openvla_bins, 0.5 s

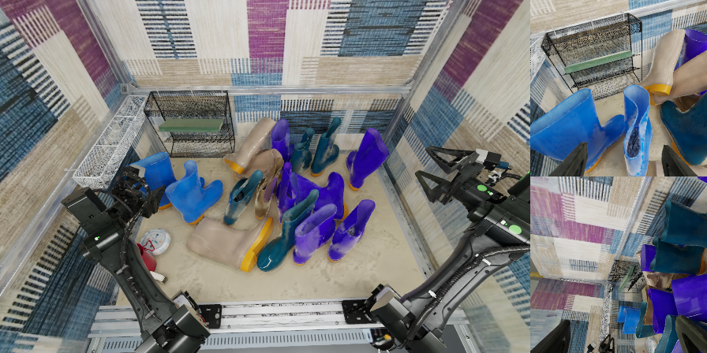R 391 -31 541, -46 -63 62, 27 57 78, 91. L -333 25 659, 25 -56 79, 94 33 -6, 62. Camera 876, 0 -63 -77

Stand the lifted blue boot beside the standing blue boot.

129 128 128 127 129 128 254 128 128 128 128 128 128 172
